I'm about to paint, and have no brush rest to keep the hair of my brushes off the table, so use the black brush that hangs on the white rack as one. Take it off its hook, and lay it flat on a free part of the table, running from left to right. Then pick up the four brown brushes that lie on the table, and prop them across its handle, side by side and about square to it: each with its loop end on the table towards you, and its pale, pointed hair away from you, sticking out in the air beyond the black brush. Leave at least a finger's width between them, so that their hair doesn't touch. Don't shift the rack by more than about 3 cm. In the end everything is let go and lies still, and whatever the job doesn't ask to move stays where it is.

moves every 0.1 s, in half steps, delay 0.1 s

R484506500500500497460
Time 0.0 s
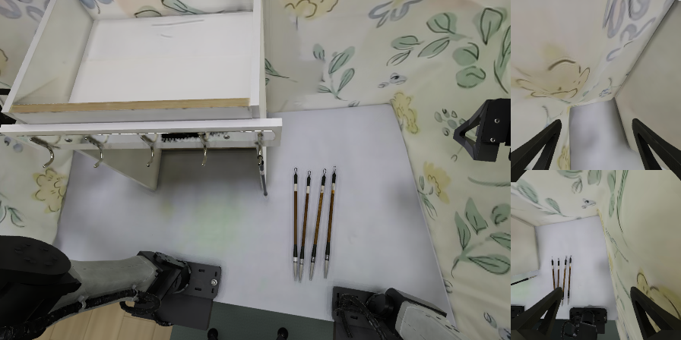C571 R576580287504589545599501488094 L383578316512554583599500485094

R470510498502500496460
R442518497505502491464
R428512496514504486484
R415510493525508483492
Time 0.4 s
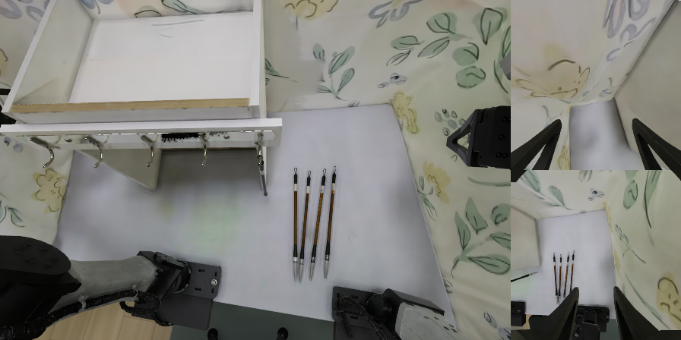C571 R568586287503591541600500493044 L383578316512554583599500485094

R417512495531512481500
R420516499536514484500
R425516506540518486500
R429514507547518488500
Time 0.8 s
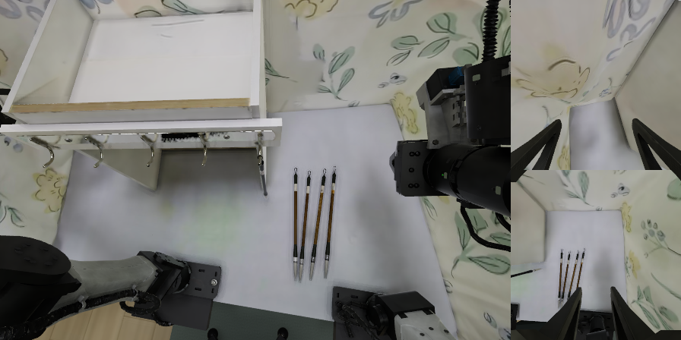C571 R548594283507587548600491501040 L383578316512554583599500485094

R425510508552518492500
R424510507557516495500
R421508506561516500500
R414510501569512507500
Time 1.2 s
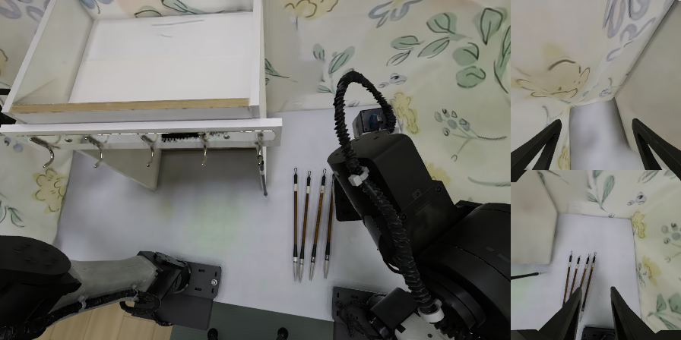C571 R533601280510579561599484505040 L383578316512554583599500485094

R408508499576508512500
R405504493579504519500
R405494493582500527500
R411488494576500532500
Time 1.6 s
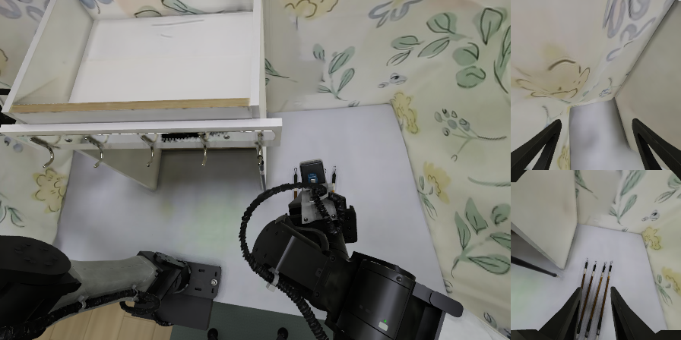C571 R514611274502557582598482511040 L383578316512554583599500485094

R415484493570500534500
R428474496559502535500
R438468496550502534500
R455464498539504530500
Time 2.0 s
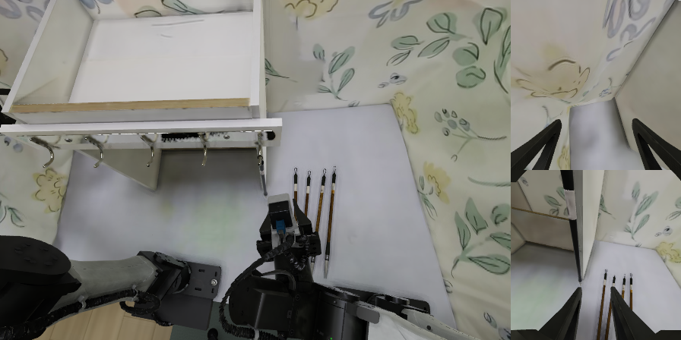C571 R502616271490534593598489514040 L383578316512554583599500485094

R463468496533504525500
R478470497525504519500
R486474498518504514500
R496476501515506509500
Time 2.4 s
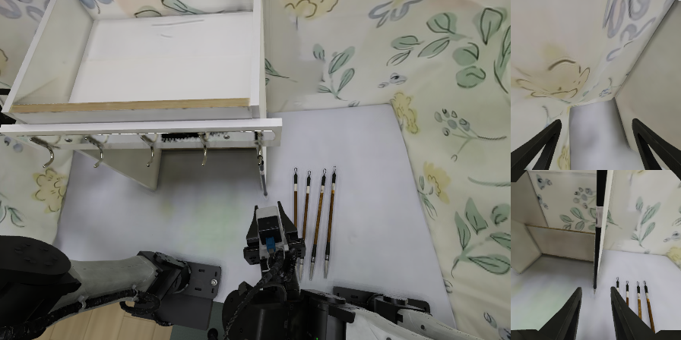C571 R496614270485523596599496516040 L383578316512554583599500485094

R500480500511508507500
R504486499510508503500
R507490499508506501500
R507488499507506502500
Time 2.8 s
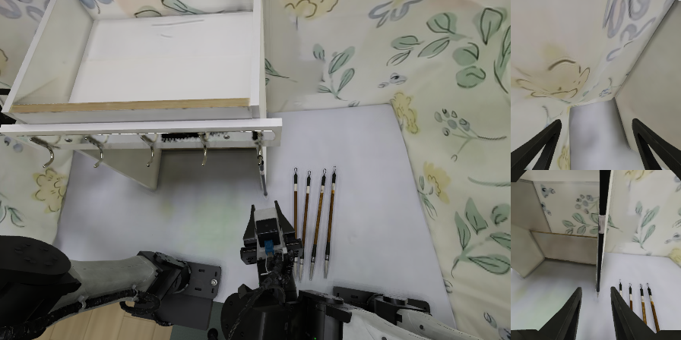C571 R495613270485521597599498515040 L383578316512554583599500485094

R508490501506506501500
R507492499506506501500
R506494501
R503496500
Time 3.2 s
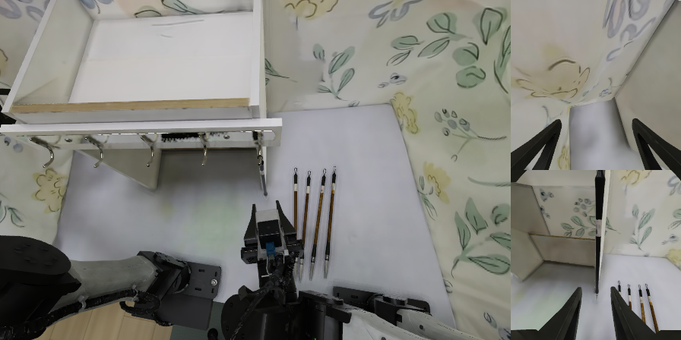C571 R496612270487519597599498513040 L383578316512554583599500485094

hold
hold
hold
hold
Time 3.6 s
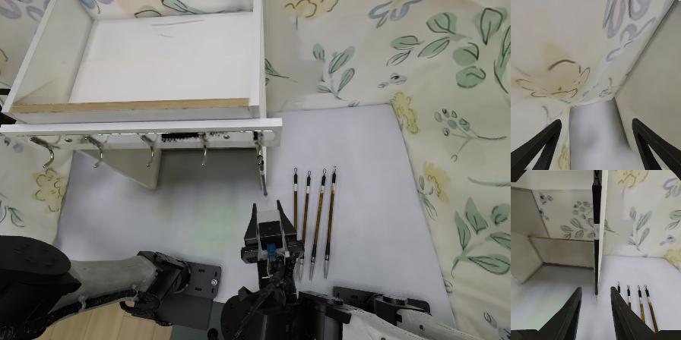C571 R496611270488518598599498512040 L383578316512554583599500485094

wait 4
R500502510
R501502520
R499502534
R495502545
R487502548497494502500
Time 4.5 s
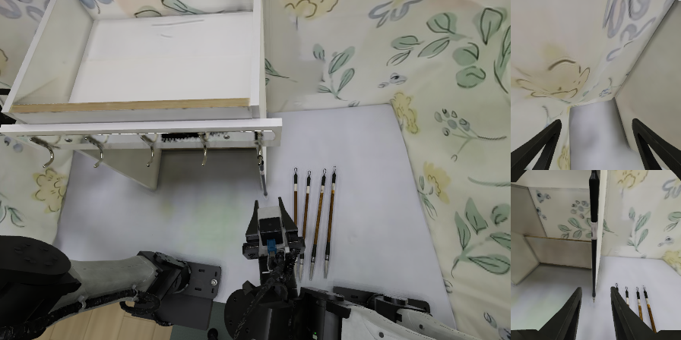C571 R497612274491517598599496510040 L383578316512554583599500485094

R482502545498492504500
R480500539498490504500
R479500535498490504500
R481498528498492507500
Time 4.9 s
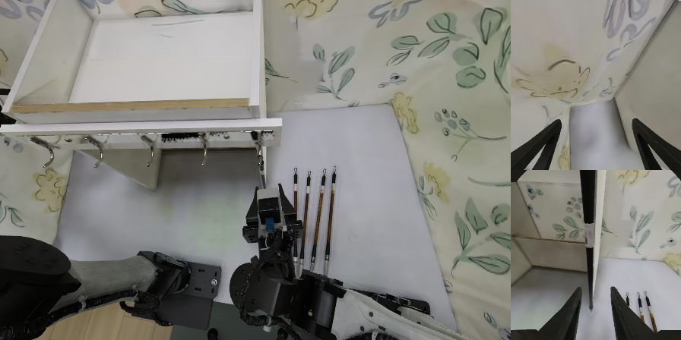C571 R497613280491518598599495510040 L383578316512554583599500485094

R482498522498492507500
R484494515498492507500
R486492511501494507500
R486490508501494507500
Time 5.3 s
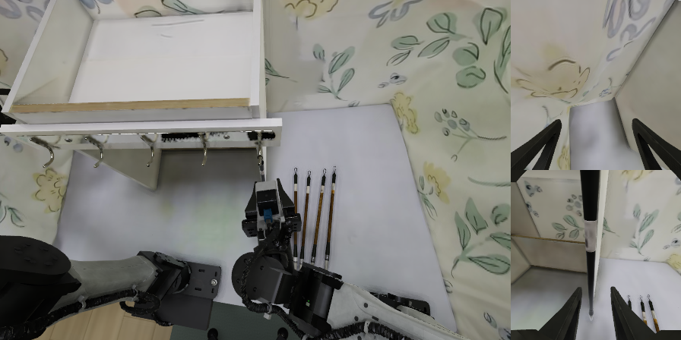C571 R496614282490518598599495511040 L383578316512554583599500485094

R488492507501494507500
R488492507499494506500
R489494506499496506500
R492494506499496506500
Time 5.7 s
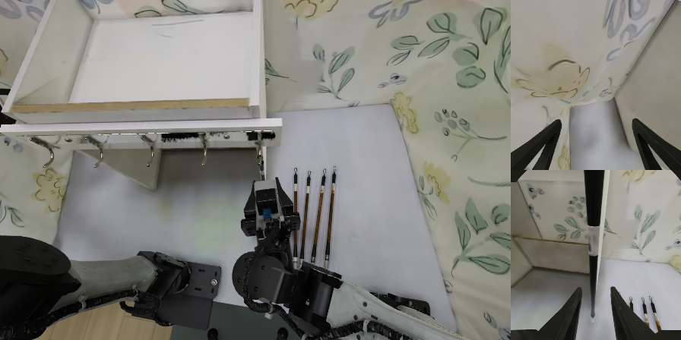C571 R496614283489518598599496512040 L383578316512554583599500485094

R492494503
R494494502
R496496501
R498496501
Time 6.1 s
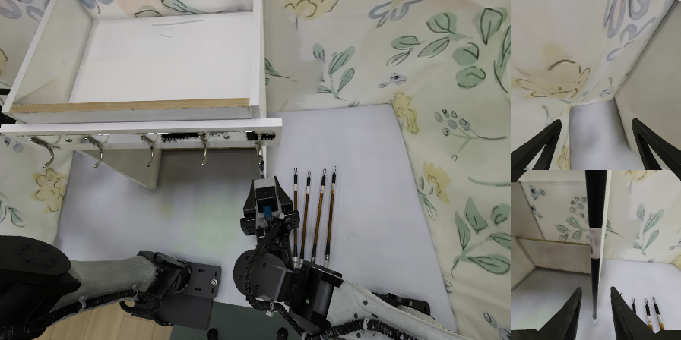C571 R495614283487518597599498514040 L383578316512554583599500485094

R498496501
R498496501
hold
hold
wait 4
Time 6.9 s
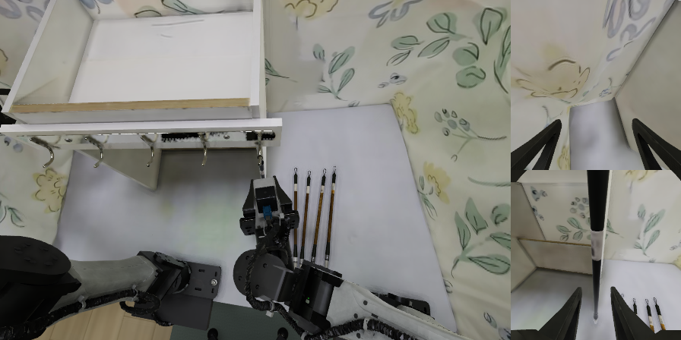C571 R495613283487518597599498514040 L383578316512554583599500485094

hold
hold
hold
R503500500499500498460
R503500500500500500460
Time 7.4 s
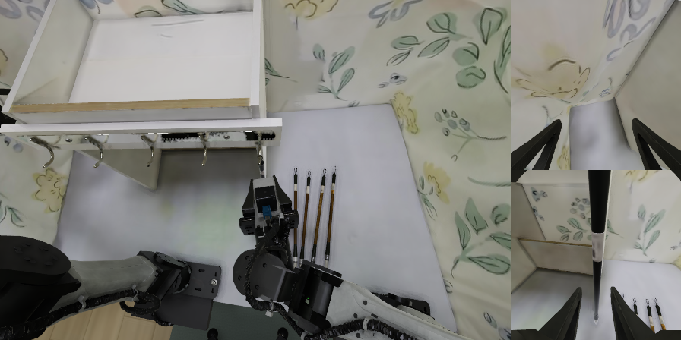C571 R495613283487518597599498514018 L383578316512554583599500485094

R503500500499500498482
R500502497499500498494
R500496497499500498494
R501492494499500498494
R501488489
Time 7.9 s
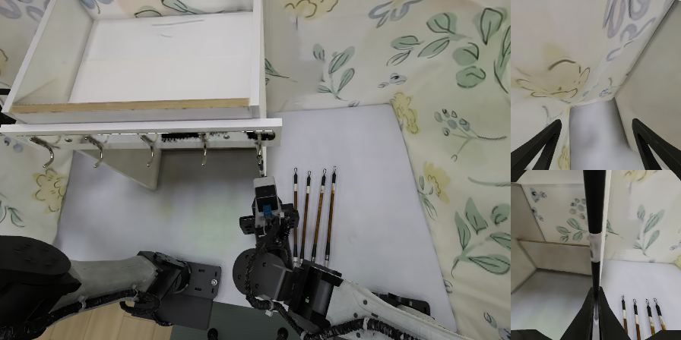C571 R494613283487518598599499513006 L383578316512554583599500485094

R502488483
R504484476
R505482471
R507480467
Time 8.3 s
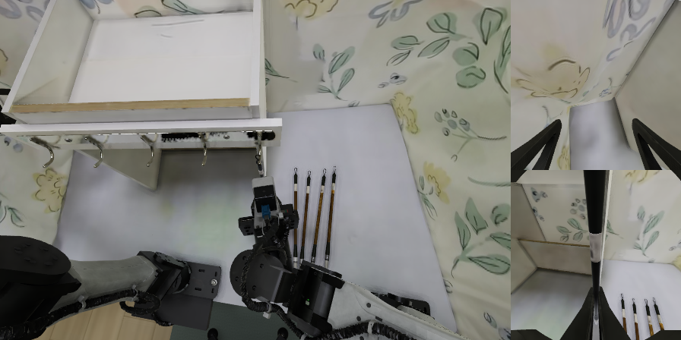C571 R494611282487519597599498514006 L383578316512554583599500485094

R507480464
R508480455
R507480448501502494494
R518490445495496478494
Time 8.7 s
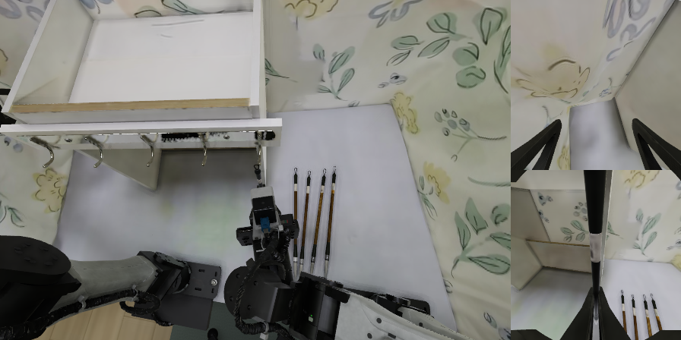C571 R493609277485519597599499515006 L383578316512554583599500485094

R532498447493492462494
R549516459483486437494
R558530467477480419494
R566544481464474406494
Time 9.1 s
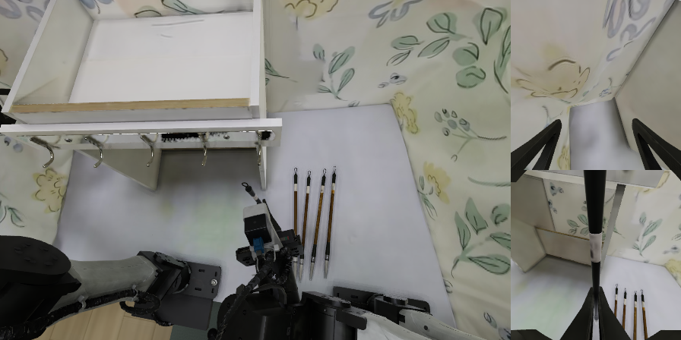C571 R495607270482526595596484522006 L383578316512554583599500485094

R571556487456468399494
R583562495448464396494
R591562499442460398494
R600560500437454402494
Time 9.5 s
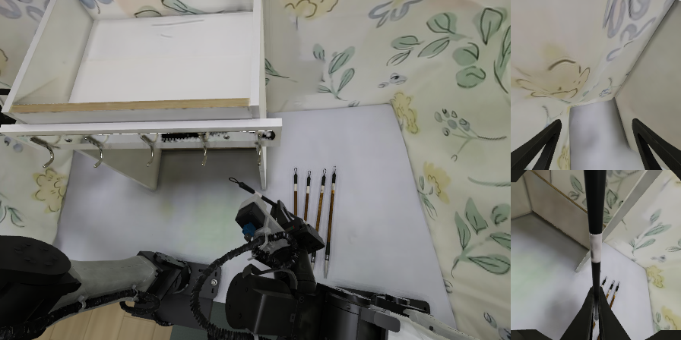C571 R505614271490554584575449542006 L383578316512554583599500485094

R601556499432448408494
R605554501427442415494
R605552501424438423494
R603554511420436431494
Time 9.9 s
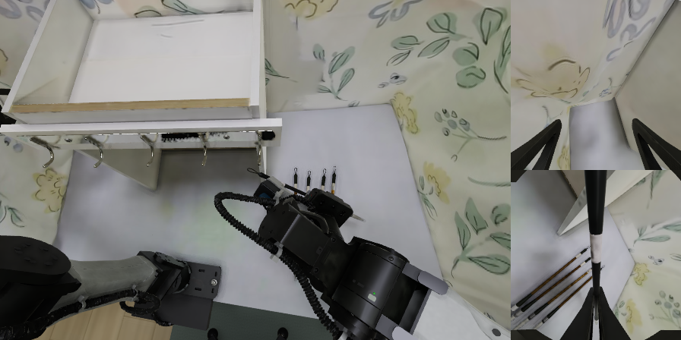C571 R522619277505578563545443568006 L383578316512554583599500485094

R598562517416434439494
R584562533418442455494
R573558544427452469494
R553556555435464482494
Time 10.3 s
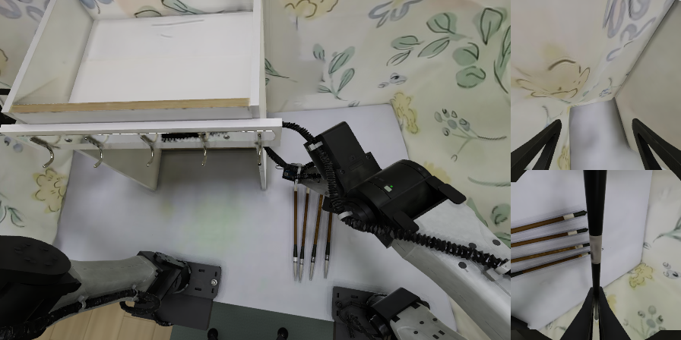C571 R537626286517592536520461590006 L383578316512554583599500485094

R543554561441474493494
R531558562448484498494
R526562559451492503494
R518566542458496505494
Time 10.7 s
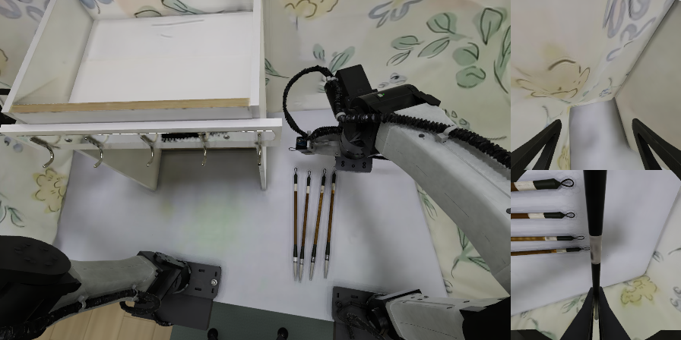C571 R546634306520597515512483598006 L383578316512554583599500485094

R512570528461500505494
R508566507467500506494
R503564495471500505494
R500558477475500504494
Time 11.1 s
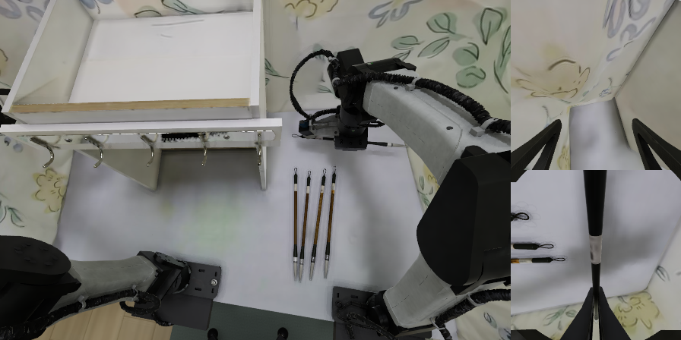C571 R548643315519598506513491599006 L383578316512554583599500485094

R498554471480500503494
R495546471485500504494
R496546472487500503494
R497548467485500504494
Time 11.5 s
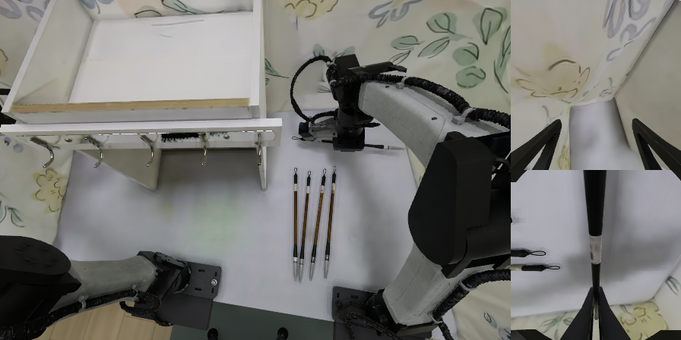C571 R548648315519598503513494599006 L383578316512554583599500485094

R497548467484500502494
R497546467484500502494
R497542467484500502494
R498536466484500502494
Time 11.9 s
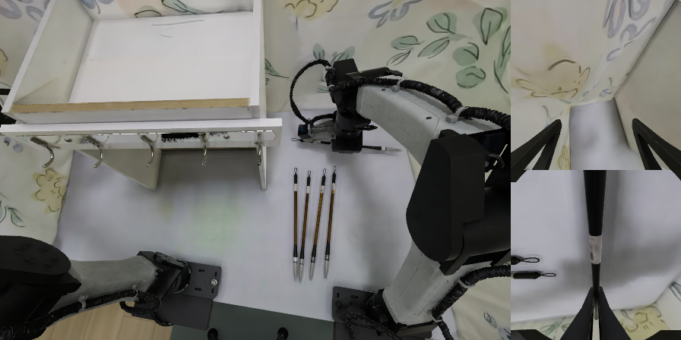C571 R548651316518598504513494599006 L383578316512554583599500485094

R497532464482500504494
R499530463482500504494
R499530463481500502494
R499530463483500501494
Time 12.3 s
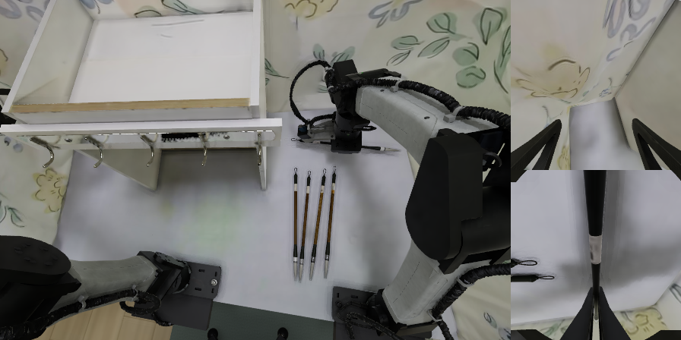C571 R548652316518598503513494599006 L383578316512554583599500485094

R500526464484500502494
R499516473488500501494
R499504486493500501494
R501500489
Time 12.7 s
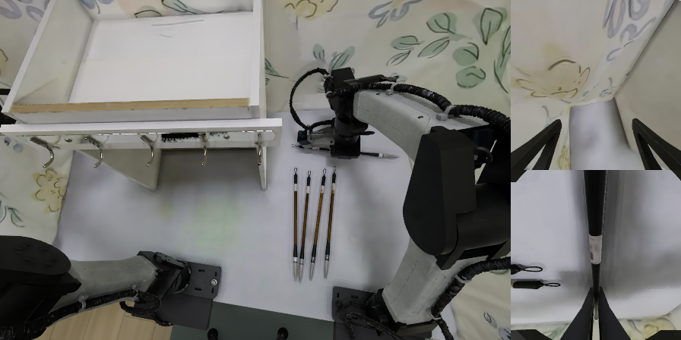C571 R548655313517598499514499599006 L383578316512554583599500485094

R501500489
R501500489494500499514
R501500489494500499514
R501484489494500499512
R501470489
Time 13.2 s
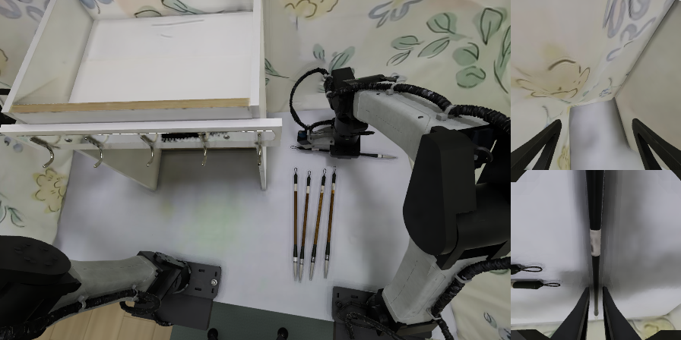C571 R548655313517599499514499599019 L383578316512554583599500485094

R499448483494496499500
R498426484497492500500
R490414467500476497500
R482404451502462496500
